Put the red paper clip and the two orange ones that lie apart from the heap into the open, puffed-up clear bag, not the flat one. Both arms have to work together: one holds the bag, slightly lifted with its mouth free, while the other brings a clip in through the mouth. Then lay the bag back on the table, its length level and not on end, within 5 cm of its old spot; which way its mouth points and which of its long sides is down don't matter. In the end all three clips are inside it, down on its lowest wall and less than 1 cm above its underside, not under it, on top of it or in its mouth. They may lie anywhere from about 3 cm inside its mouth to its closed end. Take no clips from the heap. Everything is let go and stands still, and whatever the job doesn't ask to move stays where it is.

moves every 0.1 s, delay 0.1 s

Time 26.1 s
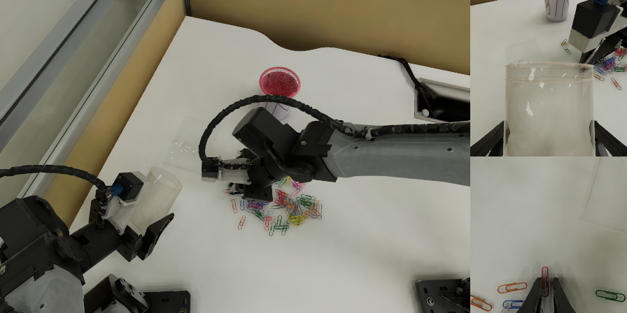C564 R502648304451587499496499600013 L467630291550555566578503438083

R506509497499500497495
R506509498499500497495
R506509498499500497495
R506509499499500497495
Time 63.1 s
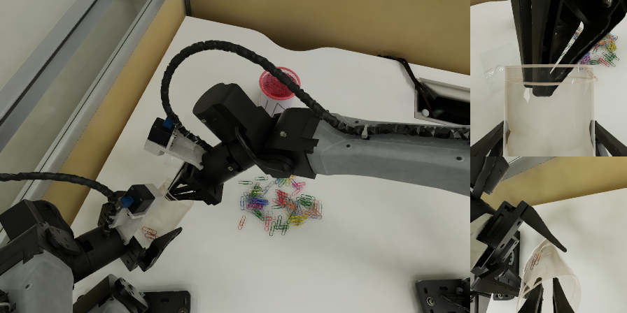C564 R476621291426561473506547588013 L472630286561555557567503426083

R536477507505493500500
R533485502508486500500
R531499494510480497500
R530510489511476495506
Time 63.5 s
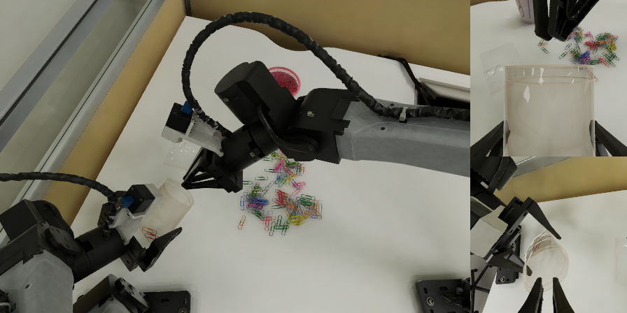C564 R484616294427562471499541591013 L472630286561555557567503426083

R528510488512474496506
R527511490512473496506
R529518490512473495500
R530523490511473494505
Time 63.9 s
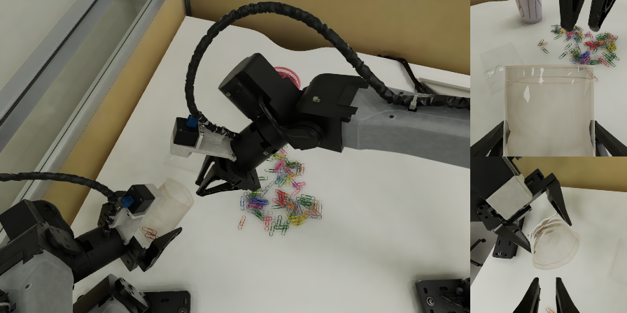C564 R489615292435568465477527594020 L472630286561555557567503426083

R532526489511472493500
R531524489510472493505
R532522490510473493500
R532522491511473492500
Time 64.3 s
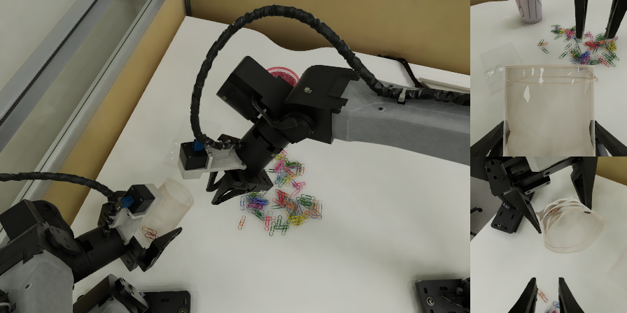C564 R494620289447574459454516588026 L472630286561555557567503426083

R532523492511474492500
R530523493512474491505
R530524492511473491505
R530526493512473491505
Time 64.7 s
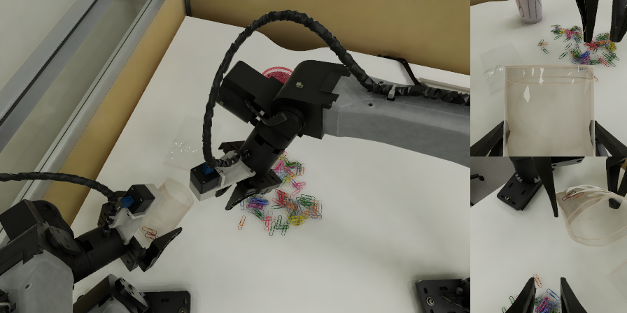C564 R499623289458581459435505576030 L472630286561555557567503426083

R531528491511473490500
R529533490511473490500
R526534492510475490500
R523530494508480491500
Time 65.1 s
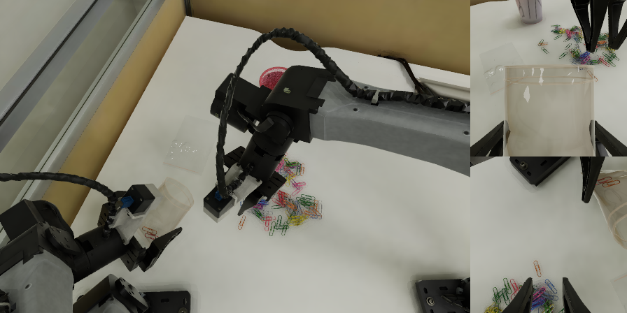C564 R502630287471588462419499559032 L472630286561555557567503426083

R520526496506483492500
R518523497505486492500
R517523496504487492500
R516521496503489491500
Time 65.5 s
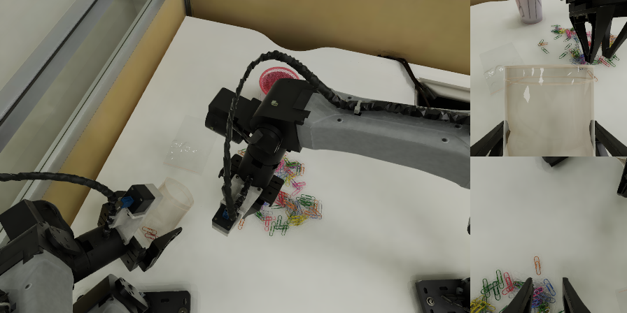C564 R503635287477591465412496547032 L472630286561555557567503426083

R515518496502490492500
R515516496502491492500
R516516496502491492500
R516514495501493492500
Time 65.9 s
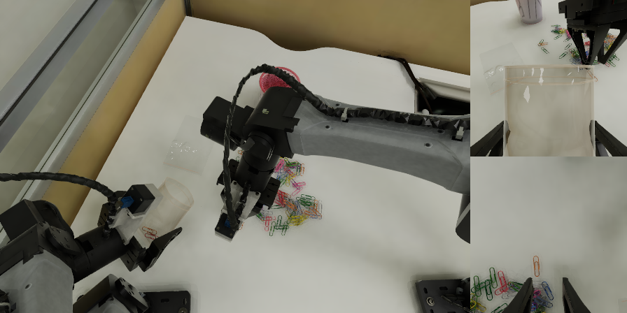C564 R503639287480593468408494540032 L472630286561555557567503426083

R516513495500494492500
R515512496500495492500
R515511496499496492500
R515510495498497492500
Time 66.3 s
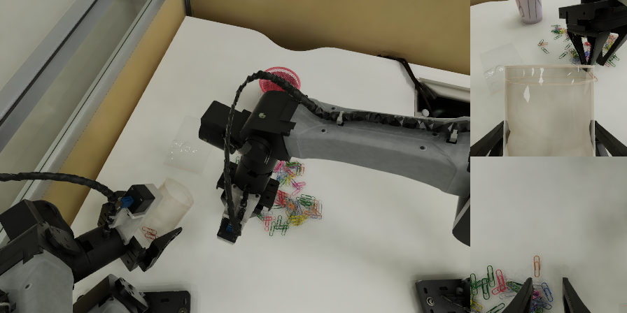C564 R503640288482594470407494536032 L472630286561555557567503426083

R515509495498497493500
R516508495498498493500
R516508495498498493500
R516508495498498492500
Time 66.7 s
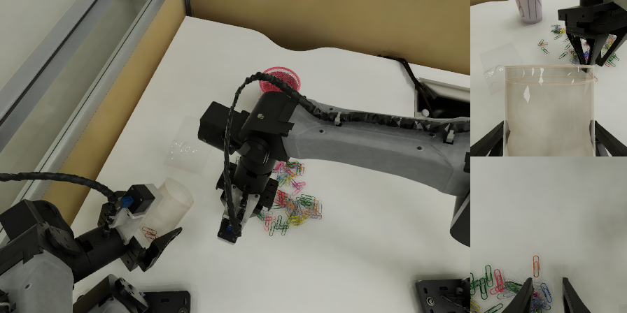C564 R503640288482594470407494535032 L472630286561555557567503426083

R516508495498498493500
R515508494498498493500
R515508494497499493500
R515508494497499492500
R515508494497499492500
R515508494497499492500
R516508495497499492500
R515508494498499493500
R515507495498499493500
R514506495498499494500
R514506495498499494500
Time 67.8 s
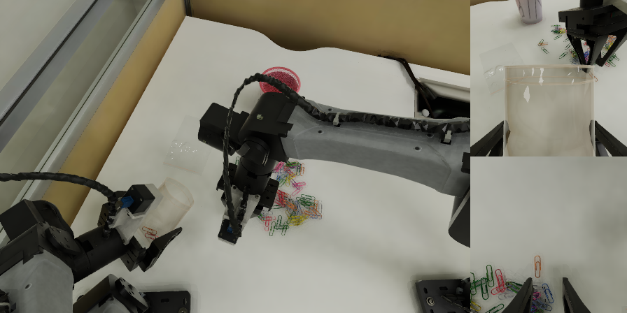C564 R504641287484594469407495535032 L472630286561555557567503426083

R514506495498499494500
R514506495498499494500
R514506495498499494500
R514506495498499494500
R513505495498499494500
R510503496498499495500
R506502498499499497500
R503502499
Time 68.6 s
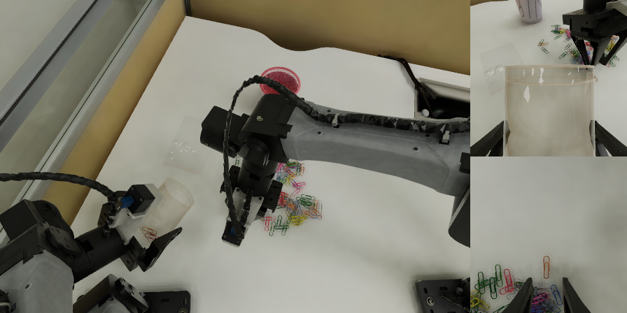C564 R507642286488594468406499534032 L472630286561555557567503426083

R502502499
R502502499
R501502499
R501507498
R501513497499499499500
R501517497
R500519498
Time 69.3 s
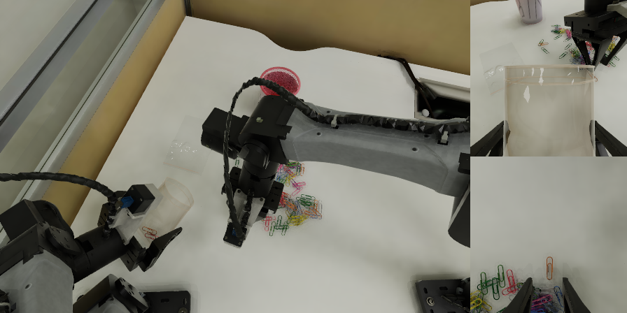C564 R508644286489594468406501534032 L472630286561555557567503426083

R499514499
R497512500
R497510500
R497512500
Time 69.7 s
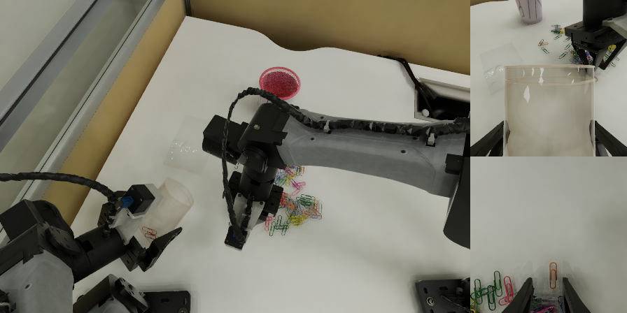C564 R508647286489594467406501534032 L472630286561555557567503426083

R498513499
R498514499
R498511499
R498510499
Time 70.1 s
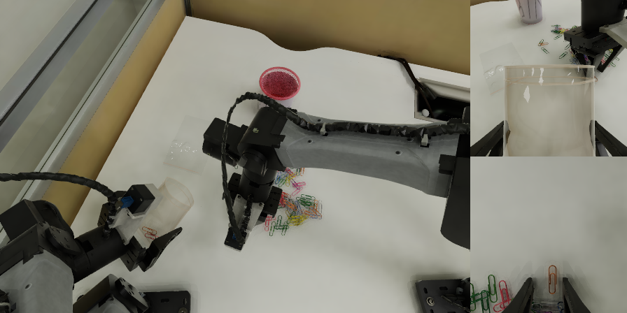C564 R508648286490594467406501534032 L472630286561555557567503426083

R498510500
R498510500
R498510500
R498510499
R498510499
R499510500500499500495
R499510499500499500495
R500510500500499500494
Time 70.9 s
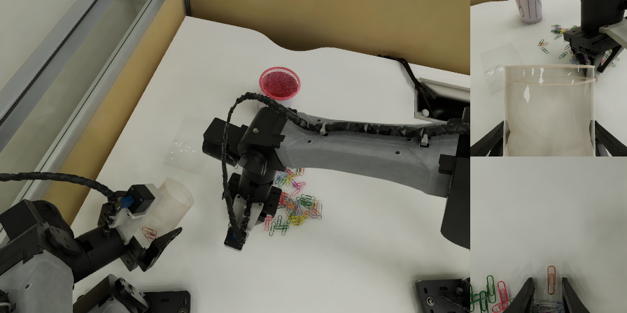C564 R508648286489594467406501533028 L472630286561555557567503426083

R499510500500500500494
R499510500500500500494
R499510500500500499494
R499510501501500499494
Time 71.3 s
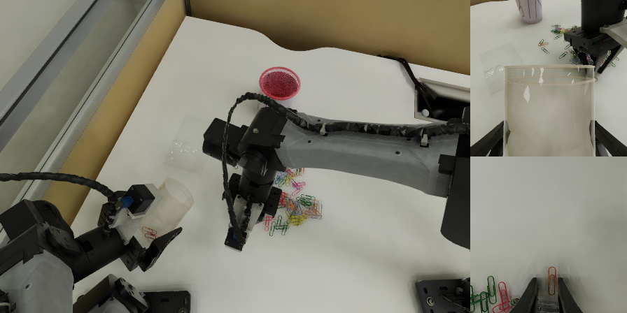C564 R508648285489594467406501533021 L472630286561555557567503426083

R499509501501500500494
R499510501501500499494
R499510501501500499494
R499510501501500500495
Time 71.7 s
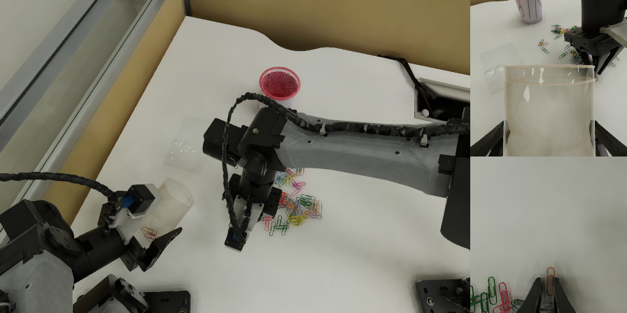C564 R508648285489593466406501533013 L472630286561555557567503426083

R499510502501500500495
R499510502501500500495
R499510502502500500495
R498510502502500500495
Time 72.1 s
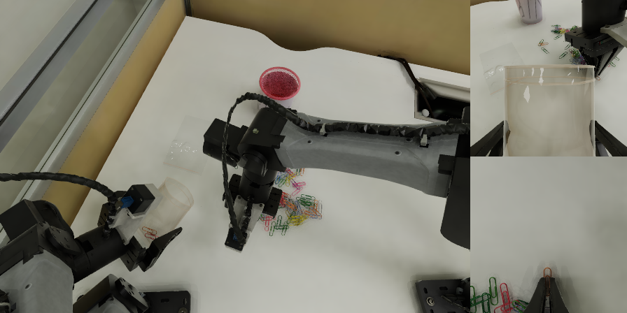C564 R508648285489593466406501533006 L472630286561555557567503426083

R498510503502500500495
R498510503502500500495
R498510502502500500507
R498510503
R498510503
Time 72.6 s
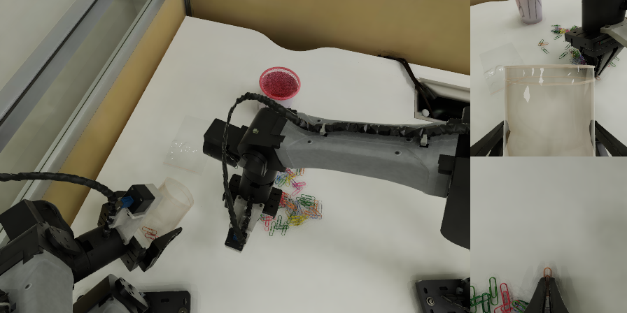C564 R508648285489593466406501533006 L472630286561555557567503426083

R498510503
R498510503
R498510503
R498510502
R498510503
R497503503503500501500
R495496504503500503500
R495480504503501504500
R495463504502503505500
R495457504498510505500
R495451503495517506500
R494449502491522507500
R495451501488526507500
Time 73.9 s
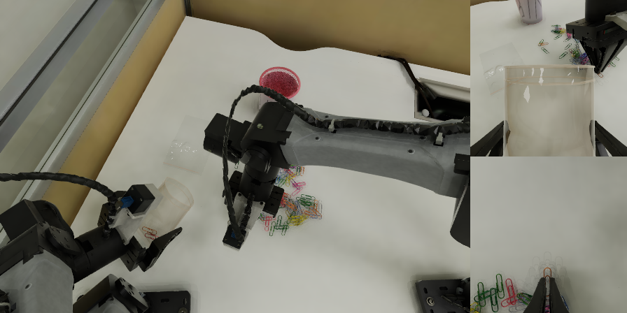C564 R507642285484592465409500541006 L472630286561555557567503426083

R495456501486527506500
R494459501486527506500
R490457501486527507500
R488455502486527508500
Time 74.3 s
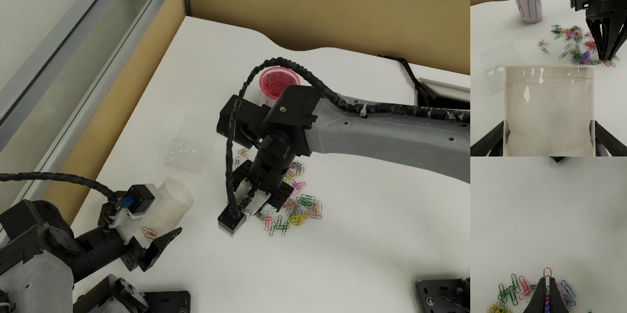C564 R508635285475588460422506562006 L472630286561555557567503426083

R485454505486528509500
R484456506486528509500
R484457508485527509500
R483458508485527509500
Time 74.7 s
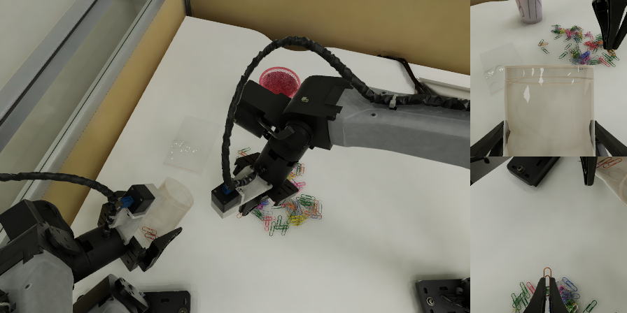C564 R506628287462582458440512579006 L472630286561555557567503426083

R481457510486527510500
R481456510486527510500
R479454512486527510500
R478453513487527510500
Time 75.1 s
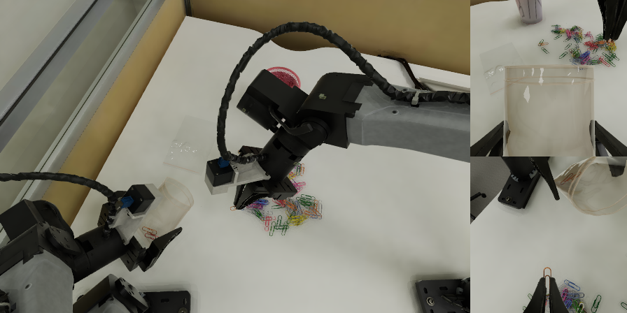C564 R503623288450576459461523589006 L472630286561555557567503426083

R478453515487527510500
R479453515487527511500
R479452515487527511500
R479452515487527511500
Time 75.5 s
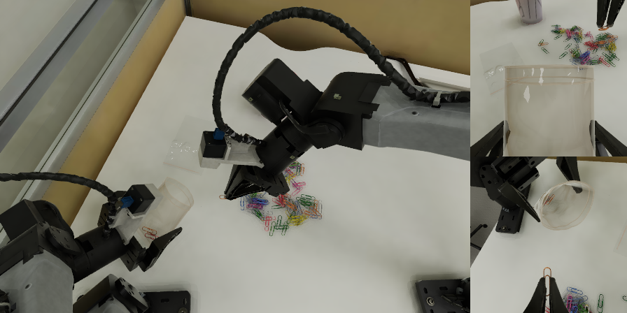C564 R499618291438570464484533593006 L472630286561555557567503426083

R477457515489525511500
R477462514490523510500
R477474511494517508500
R477481508497511507500
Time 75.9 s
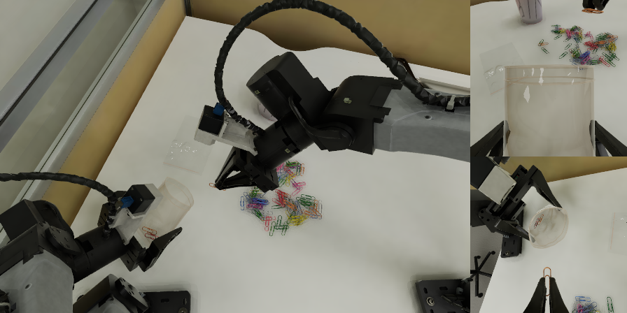C564 R495614294429565471504545589006 L472630286561555557567503426083

R479487504500506506500
R482490505501504506500
R484494506501503505500
R484493507502503505500
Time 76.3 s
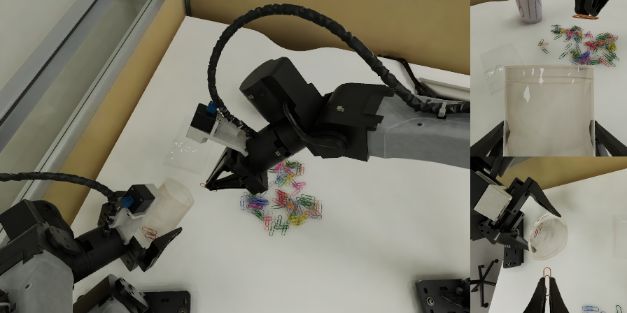C564 R492615293428564472507547588006 L472630286561555557567503426083

R484492506502502505500
R484491505503502505500
R485488506503502506500
R485486507503502506500
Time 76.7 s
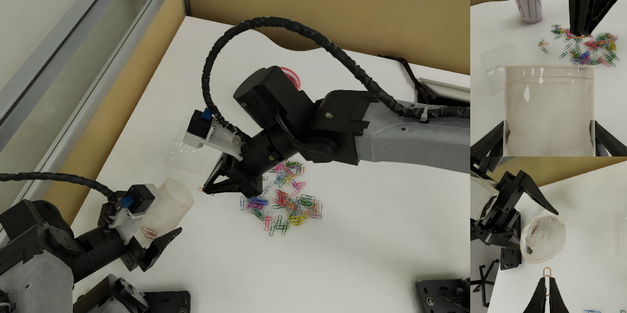C564 R491619292429565471508548588006 L472630286561555557567503426083

R485486508503502507500
R485485508503501507500
R487484507503501507500
R487482507503501507500
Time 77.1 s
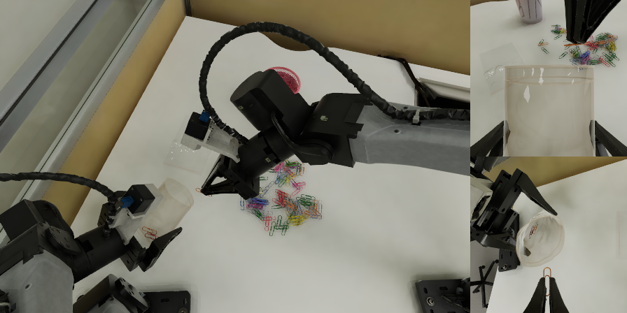C564 R490620293429565471509548587006 L472630286561555557567503426083

R488481507504501507500
R488481506503501507500
R488481506503501507500
R488481507503501507500
R488481507503501507500
R488481507503501507500
R488481506503501507500
R488481506503501506500
R490483506503501506500
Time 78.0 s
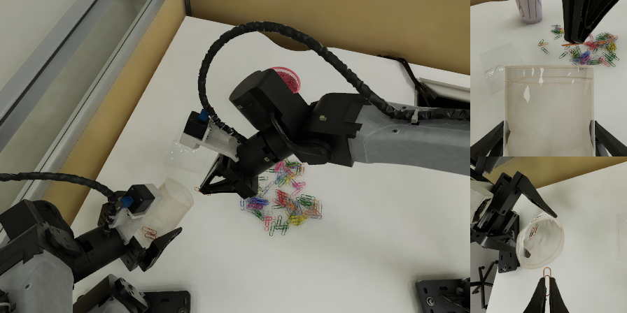C564 R489619293428564472508547588006 L472630286561555557567503426083

R492487504502501505500
R494489504502501504500
R494490504502501504500
R494490504502501503500
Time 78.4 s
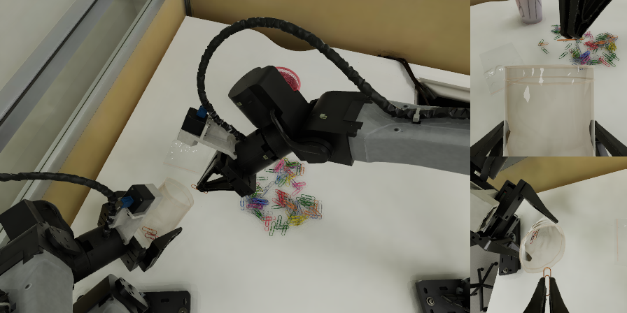C564 R488618293428563473508547588006 L472630286561555557567503426083

R494490503502501503500
R494490503502501503500
R494490503502501504500
R495490504502501504500
R495490504502501504500
R495490504502501503500
R495490504502501503500
R495490504502501503500
R495490504501501503500
R489490503502501504500
R482489502502501505500
R476491501502501505500
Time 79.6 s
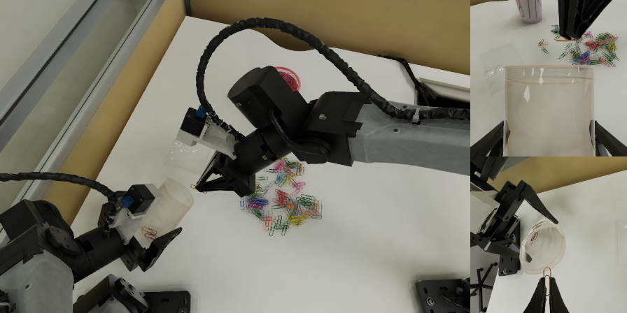C564 R487618293427563473507547588006 L472630286561555557567503426083

R472492500502501505500
R474496500502502505500
R476500500502502504500
R478502500502502504500
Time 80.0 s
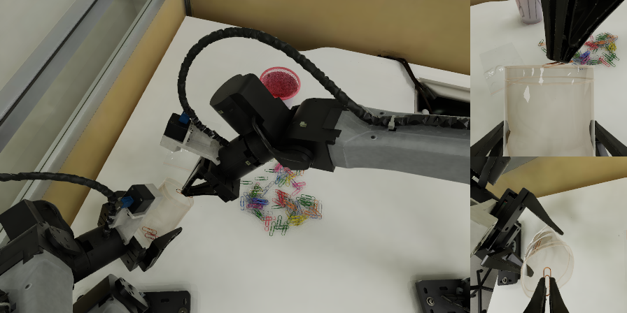C564 R481620291427562472506547588006 L472630286561555557567503426083

R477501501502502504500
R479498502502502504500
R482494503502502505500
R487491505502502505500
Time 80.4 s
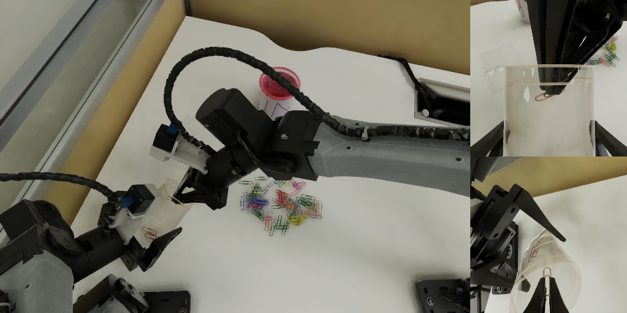C564 R476624290427563472507547588006 L472630286561555557567503426083

R490490505502502504500
R492490505502502504514
R492490505502501504506
R493490504502501504500
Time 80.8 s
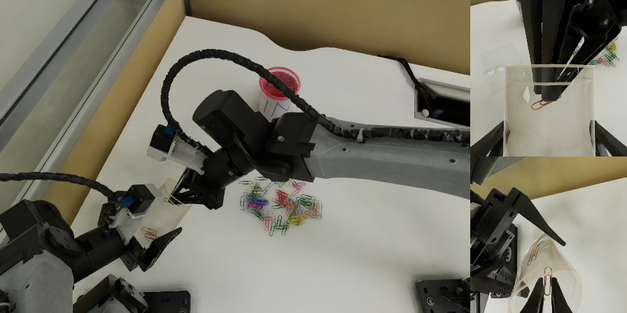C564 R475624290426562473507546588016 L472630286561555557567503426083

R494491503502501503500
R494491503501501503500
R494491503501501503500
R494491503501501503500
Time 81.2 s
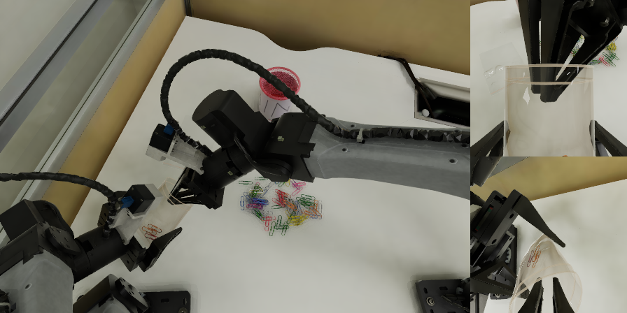C564 R475624290426562473507546588013 L472630286561555557567503426083

R498487505502501503500
R502484506502501503500
R511477508502501503500
R520470510501501503500
R530464509502500504500
R537457509502500505500
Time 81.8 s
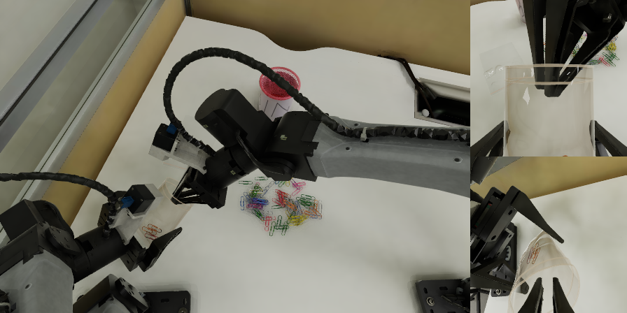C564 R479623291427563474509547588013 L472630286561555557567503426083

R539459503502499505500 L501500501499500501500
R539464496502498505500 L502500501
R540472491502497504500 L503502503497500504500
R541476490501497503500 L504504504495500505500
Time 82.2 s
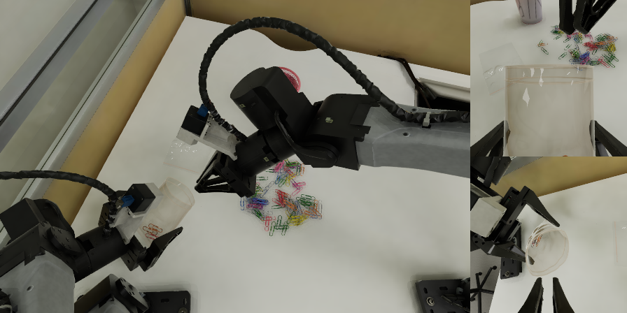C564 R491615292426563475510546588013 L473629286562555556566502425083

R541476492501497503500 L505507506493499507500
R542475492501498504500 L503510508491496508500
R543475491502497504500 L502513510490495509500
R543476489501497503500 L500513512490493510500
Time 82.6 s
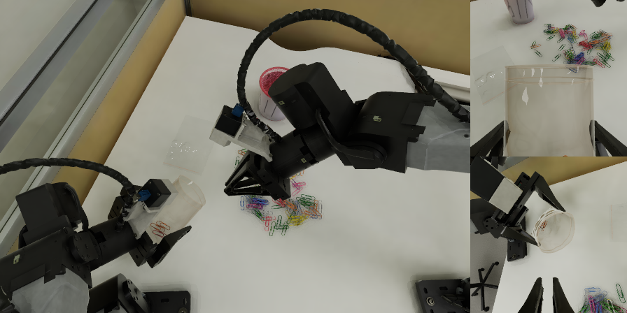C564 R504611290426563475510546588013 L478630287561561550562502421083

R542477489501497503500 L498513514490492512500
R542479489501497503500 L498512516491491513500
R541482489501497503500 L498511519492491515500
R538483489501497502500 L497509522492491516500
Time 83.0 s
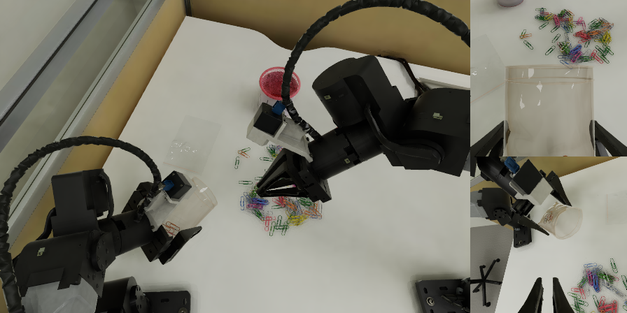C564 R516607288426563475509546588013 L482634287557572541561497421083

R532485489500497502500 L497507525493491518500
R529487489500497502500 L496504528494491519500
R524490490500497502500 L498507528498491516500
R520491491500498502500 L498510528501491512500
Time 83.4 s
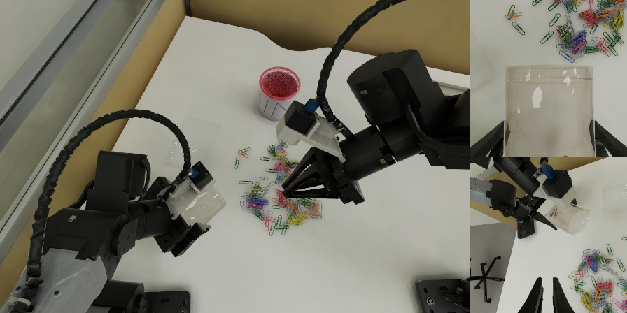C564 R524604287426563475509546588013 L485638290545584529561494421083

R514492493500498502500 L496514525504492508500
R510492494500498503500 L495514522507494506500
R508493495500498503500 L495514518507495504500
R506493495500498503500 L495515514507497504500
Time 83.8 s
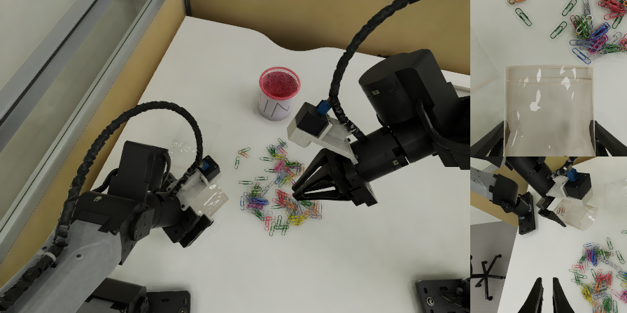C564 R526604286427563474509546588013 L485644292540587529565495424083

R506492495501498503500 L496511513506497503500
R505491495501498503500 L496509513507498503500
R505491496501498503500 L497504513506498503500
R505491496501499503500 L496502512506498503500
